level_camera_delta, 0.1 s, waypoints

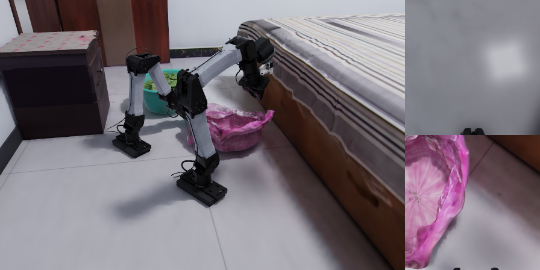R 218 473 1122, 32 88 36, 73 1 -68, 23. L -45 783 1524, 57 74 36, 54 0 -84, 5. Camera 797, 0 50 87, 100 0 0

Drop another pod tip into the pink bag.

R500500500500500500501 L488480491498500502498
